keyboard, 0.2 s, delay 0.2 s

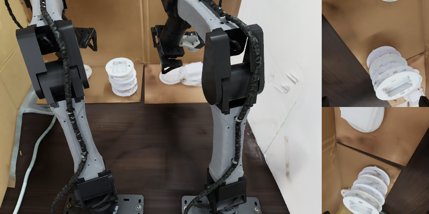R 2 538 649, -28 93 23, 25 31 -92, 93. L -219 544 641, 28 94 18, 32 -27 91, 92. Camera 709, 0 76 64, 100 0 0

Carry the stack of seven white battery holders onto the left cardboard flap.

L> r1
